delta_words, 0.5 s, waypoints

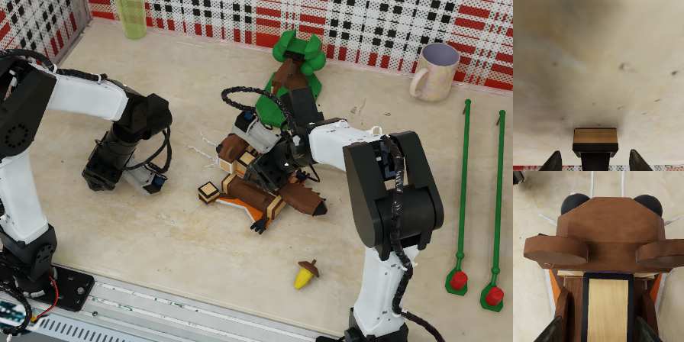R 5 872 727, -54 77 34, 55 2 83, 54. L -318 925 753, -47 87 14, -26 1 -97, 54. Camera 952, 0 77 64, 100 0 0

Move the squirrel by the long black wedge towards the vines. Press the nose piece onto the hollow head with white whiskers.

R right 3 up 1 away 4 tipaway 1 cw 1 tipright 1 close 1 L left 1 down 2 tipnear 1 tipleft 1 close 1
